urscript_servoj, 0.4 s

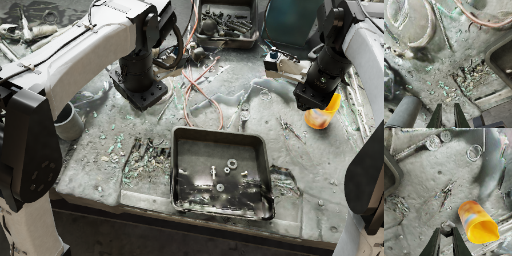R joints 6 120 109 -76 -1 -62, 413 -197 120, 5 3 -100, 92 -38 4, 17. L joints -16 110 94 -75 -3 21, 349 147 119, 1 5 -100, -60 -80 -5, 17. Camera -3 -3 707, 47 5 -88, 16 -99 3
servoj([0.0974, 2.0925, 1.8992, -1.3280, -0.0219, -1.0863]) # right
rq_move(208) # right
servoj([-0.2846, 1.9178, 1.6491, -1.3072, -0.0554, 0.3607]) # left
rq_move(207) # left

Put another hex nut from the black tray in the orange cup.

servoj([-0.0424, 2.2746, 2.1690, -1.4052, 0.0011, -1.2625]) # right
rq_move(255) # right
servoj([-0.5473, 2.0487, 1.7782, -1.2921, 0.0195, -0.4949]) # left
rq_move(204) # left
